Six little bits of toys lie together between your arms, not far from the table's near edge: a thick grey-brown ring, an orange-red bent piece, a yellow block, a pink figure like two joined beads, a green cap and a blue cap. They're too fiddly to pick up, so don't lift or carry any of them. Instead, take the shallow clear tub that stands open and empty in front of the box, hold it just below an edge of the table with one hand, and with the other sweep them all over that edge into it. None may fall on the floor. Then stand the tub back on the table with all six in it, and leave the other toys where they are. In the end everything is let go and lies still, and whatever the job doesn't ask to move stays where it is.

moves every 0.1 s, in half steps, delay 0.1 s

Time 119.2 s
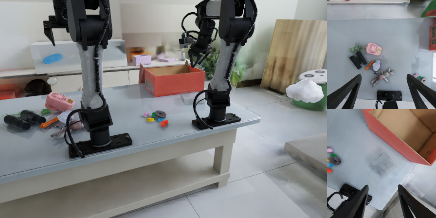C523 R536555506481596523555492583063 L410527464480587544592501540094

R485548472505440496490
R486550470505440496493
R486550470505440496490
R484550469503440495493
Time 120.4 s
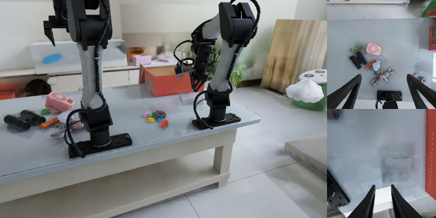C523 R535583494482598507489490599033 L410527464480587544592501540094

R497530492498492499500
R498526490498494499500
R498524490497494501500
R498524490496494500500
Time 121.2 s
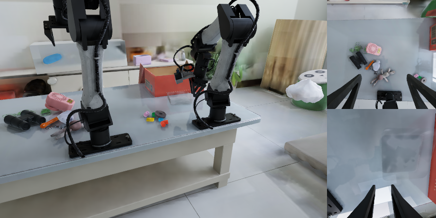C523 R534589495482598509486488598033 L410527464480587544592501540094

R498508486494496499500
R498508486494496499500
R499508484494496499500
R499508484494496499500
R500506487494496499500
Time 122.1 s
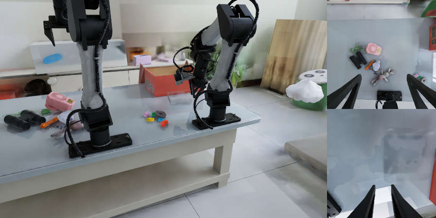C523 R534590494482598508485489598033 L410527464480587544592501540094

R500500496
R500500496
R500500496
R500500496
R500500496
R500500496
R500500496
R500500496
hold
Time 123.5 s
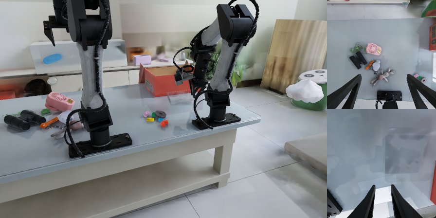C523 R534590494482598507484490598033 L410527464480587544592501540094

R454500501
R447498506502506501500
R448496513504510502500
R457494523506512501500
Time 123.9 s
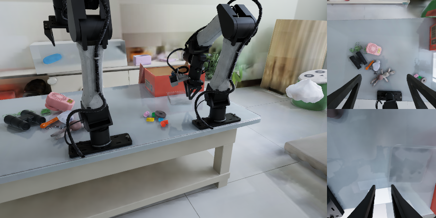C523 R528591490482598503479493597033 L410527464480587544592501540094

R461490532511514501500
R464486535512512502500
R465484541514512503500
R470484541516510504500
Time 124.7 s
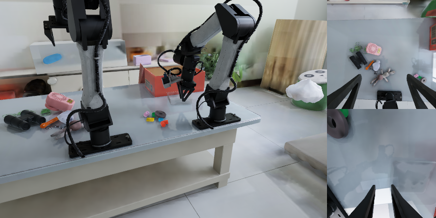C523 R520592488483599500481497598033 L410527464480587544592501540094

R480484539516508504500
R484484539515508506500
R484484539515506506500
R484484539515506506500
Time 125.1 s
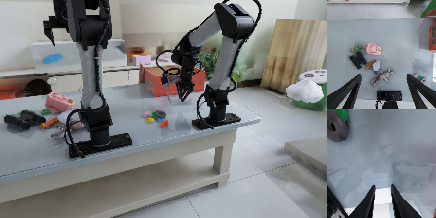C523 R519592488484599500482497598033 L410527464480587544592501540094

R485484537515506506500
R487486534513506505500
R492490525510504503500
R497494514
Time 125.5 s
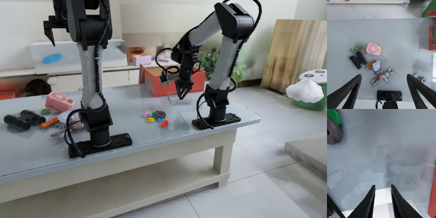C523 R518591491482598505484492598033 L410527464480587544592501540094

R499498506
hold
hold
hold
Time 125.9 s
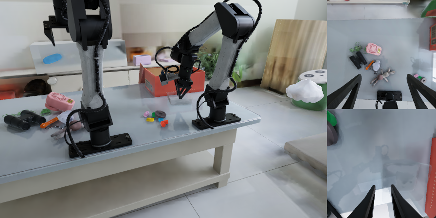C523 R517590493482598507485490598033 L410527464480587544592501540094

hold
R501504498
R501508498
R501520498
R501530498
R503542495
R506554489
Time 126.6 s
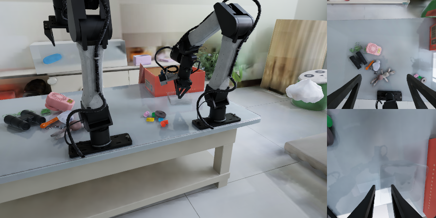C523 R516591494480598509485488598033 L410527464480587544592501540094

R507552486495498497495
R506546488496500498495
R506532489496500498481 L505506507500506500500
R506524489496500498483 L510512512499510497500
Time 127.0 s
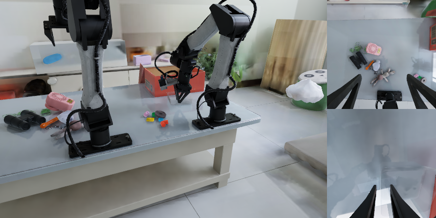C523 R516597494481598508485489598025 L410528464480587544592501540094

R508518489496500498479 L522528527498524495500
R509516487496500498487 L533538544498538495500
R510504485 L546550558500550491500
R509490482495498497500 L553550563501556489500
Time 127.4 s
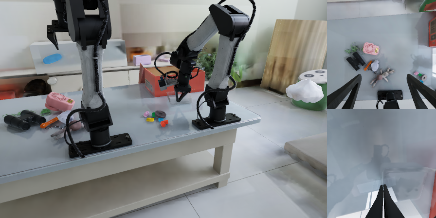C523 R516597495480598509485488598002 L412532466486589543595500532094

R503462477495498497500 L558550562504560488500
R494434472 L562548559507562490500
R474430455496496498499 L564544551508558489500
R458444438 L562540546510554489500
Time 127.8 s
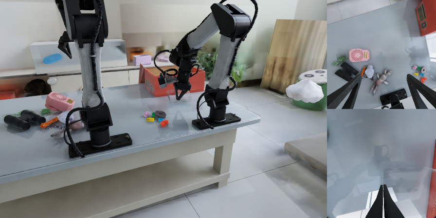C523 R514592494480598509484488598002 L420542474502591542600494507094

R464470427494498495499 L553530541510548489500
R470486423492502494499 L550528533510544489500
R470488428496504495499 L551528531510542489500
R463488424499504497499 L556530527508542489500
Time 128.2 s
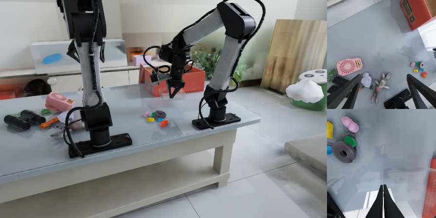C523 R507588485480598507478489597002 L426547478513590542599491488094

R475488444 L547522522508534489500
R480492442499506497499 L545522521508534489500
R483492437501506498499 L549524519508534489500
R477492423500502500499 L556530518509540487500
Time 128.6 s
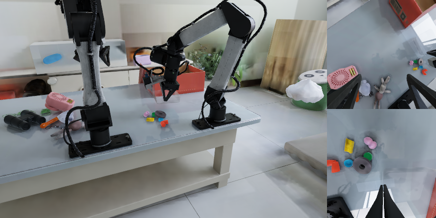C523 R499588473481598506476490596002 L432552481523588540595488472094

R484492440 L549524514506532488500
R491492443500506500499 L548522512509532487500
R492492437501506498499 L553522512510534485500
R490494420 L561528509508538484500
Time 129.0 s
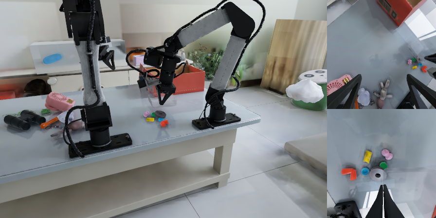C523 R495588461481598504473490596002 L437557483532587538590485459094

R494494438 L552522509507532486500
R498494443502508501499 L553520507508534484500
R500494439503506499499 L555522504511534483500
R499494423 L563526501509538482500
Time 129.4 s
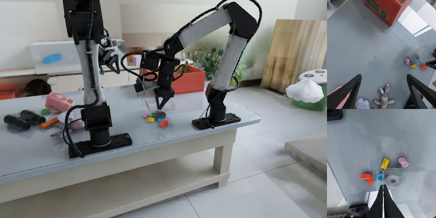C523 R493588449481598503471491595002 L443561484540585535583483447094

R501494442 L554522501508532484500
R504494445503506499499 L554518501509532482500
R508494441503506499499 L556520497510532480500
R510494424503502499499 L565524493510536480500
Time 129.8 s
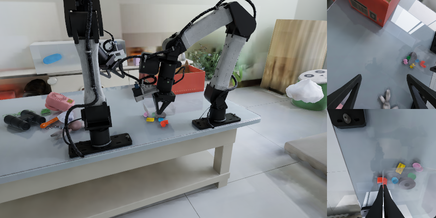C523 R493588437480598503469491595002 L449565484548582531574481435094

R508494441 L556518493507530481500
R514494447504506500499 L556516493510530480500
R520494445504506500499 L557518491511532479500
R525494430 L564524486509536478500
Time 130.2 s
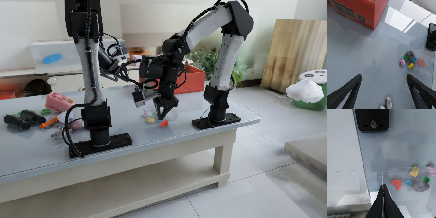C523 R495588425480598502466492594002 L456569483556579527564480426094

R521496448505504498499 L554516487508530480500
R527496453505506498499 L555514486509530478500
R534496452505506498499 L558512480510530476500
R541494438507502499499 L565518475510534476500
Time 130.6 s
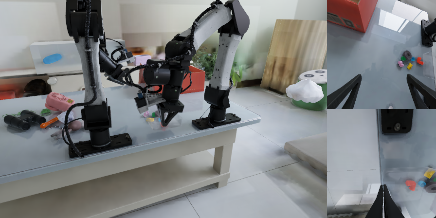C523 R498588414480598501464492593002 L461573482562575522554479418094

R533496454507504499499 L554514479508528477500
R536496460507506499499 L554510479509528478500
R543496461507506499499 L555510477510528476500
R551496450507504499499 L561514469509532473500
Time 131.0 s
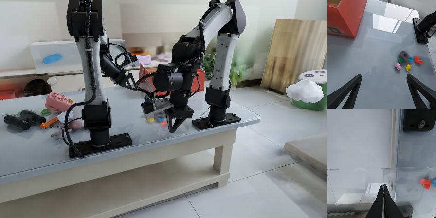C523 R505588402480598500462493592002 L468577480569570516540481411094

R542496463507502499499 L551510472507526474500
R543498470508504502499 L551510470509526473500
R549500471508504502499 L554508465510528472500
R559502461508502502499 L562510458511530470500
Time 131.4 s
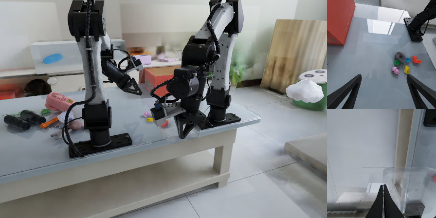C523 R513588393481598499460493591002 L474581477575565510528482406094

R554524465509502500499 L570514448512534464500
R544546476508506502499 L573514441516538461500
R523542491507508504499 L557506455513530466500
R506556501504506505499 L553500455514526464500
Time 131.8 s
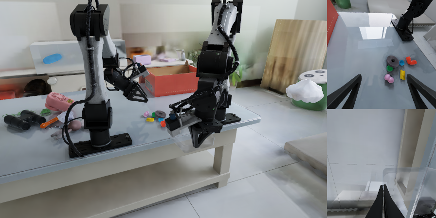C523 R523592386482598501458492590002 L483586469583556499510485402094

R497568510504506505499 L548496455514524464500
R496580516506502505499 L550498447512524464500
R493570519504502505499 L544506451509522466500
R489552517502500505499 L536506460508518468500
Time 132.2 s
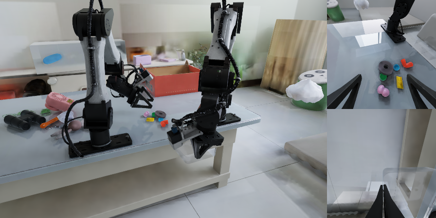C523 R524602386483598503460491591002 L490588463588548492496491400094

R485538515499500506499 L530508468506514471500
R487534516 L525504473504510475500
R486526522504500505499 L518502478502506479500
R487518525507498504499 L515500483500504482500
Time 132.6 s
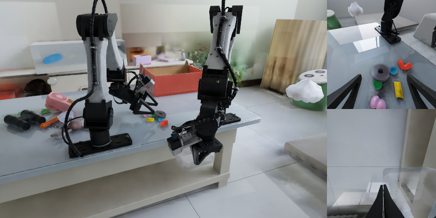C523 R524607386482598501461492592002 L493592459590542488489496401094

R488512528507498504499 L512502486498504483500
R489512530507496504499 L512502486497502485500
R490510533507496504499 L510504485494502486500
R491508529507496504499 L510500485494502486500
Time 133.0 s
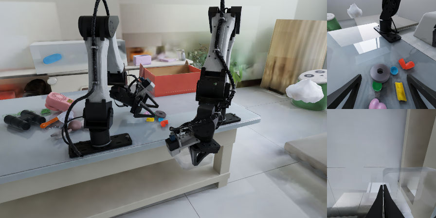C523 R522609387482598501462492592002 L493595459591540488487499401094

R492504523507496504499 L510496485493502487500
R493502519505496503499 L510490485493502487500
R494500520505496503499 L510486485493502487500
R494500520505496503499 L508486484491500486500
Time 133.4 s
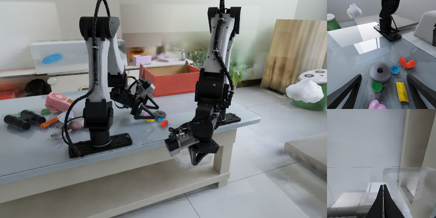C523 R522609389482598501461492592002 L494596459591540488487500401094

R495500518505496503499 L508486484491500486500
R494500515504498505499 L507488486492500489500
R495498509 L506492489493500492500
R497496505 L502494492495500497500
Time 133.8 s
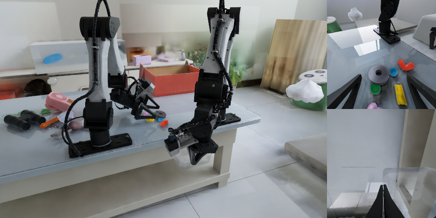C523 R522610390481598503460490591002 L495595458593536487487499401094

R497496501 L501498494
R498496499 L498500495
L500500496
hold
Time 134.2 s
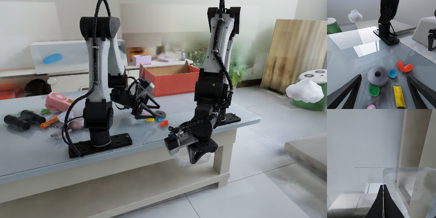C523 R521609391480598503460489591002 L495595457593534487487498401094

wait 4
L499504502
L501510503
L502524505
L505536507497500501500
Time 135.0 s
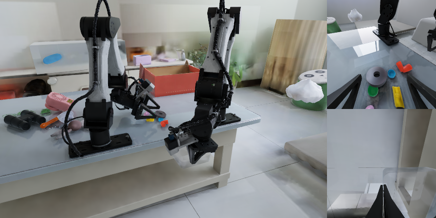C523 R521609391480598503460489591002 L495595457593534486487497401094

L503540511
L504536513
L502522513507500499500
L503514511506502501500
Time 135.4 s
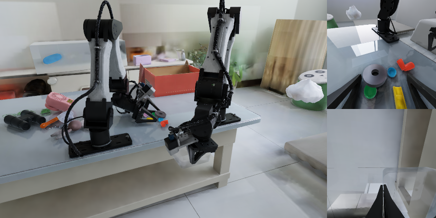C523 R521609391480598503460489591002 L496599457593533485486494401094

L504514500504504502500
L506514492504508502500
L509514482504512502500
L511512474503516504500
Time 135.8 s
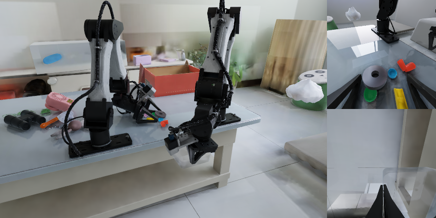C523 R521609391480598503460489591002 L497599456593533484484496401094

L512512468500518504500
L511512465500518504500
L511512465500518504500
L513512466500518504500
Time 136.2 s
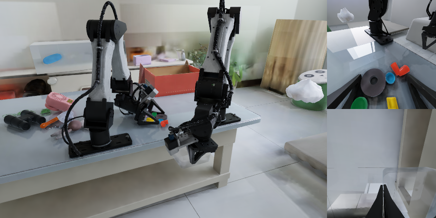C523 R521609391480598503460489591002 L499599451592532476476496403094

L514514464502516505500
L516514465502514505500
L516514465502512505500
L516514465502512505500
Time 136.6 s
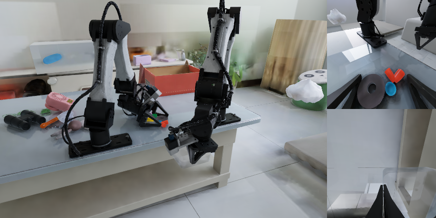C523 R521609391480598503460489591002 L502599446590531469468497405094

L516514465501512507500
L515514467500510509500
L515514467500512509500
L515514467502512510500
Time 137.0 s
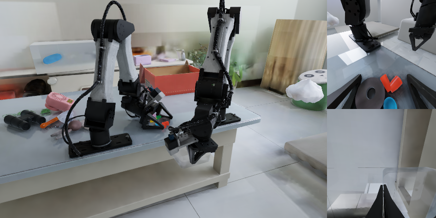C523 R521609391480598503460489591002 L506599440588530463462498408094

L514514469502514510500
L513514466502516510500
L510516467503518511500
L510516467503520511500
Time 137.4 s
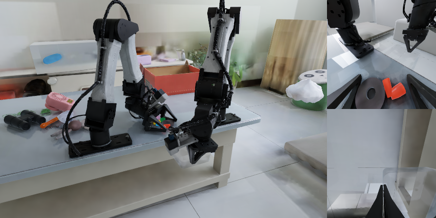C523 R521609391480598503460489591002 L509599434584530455454497411094

L509514466502520510500
L509514466502520510500
L511514470502520510500
L513514471503522508500
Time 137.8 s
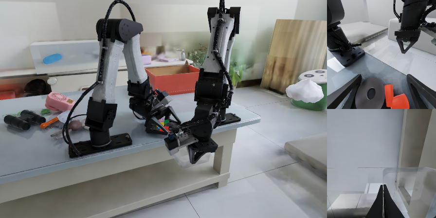C523 R521609391480598503460489591002 L511599428579531447445497417094

L515514472505522507500
L517516473505520507500
L517516473505520507500
L521516477506518505500
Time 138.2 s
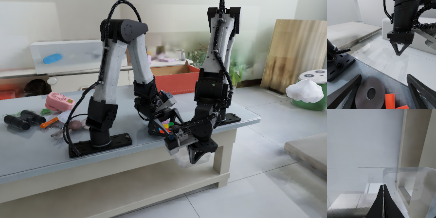C523 R521609391480598503460489591002 L514599421572531438436496424094

L524514481503516506500
L525514482503514506500
L526514484504514505500
L528516485507512504500
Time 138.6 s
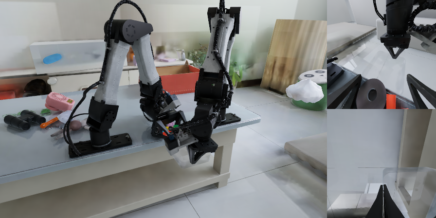C523 R521609391480598503460489591002 L517599415565531431428495430094

L529516488507512504500
L530516486507512504500
L530516486507512504500
L527518487508512502500
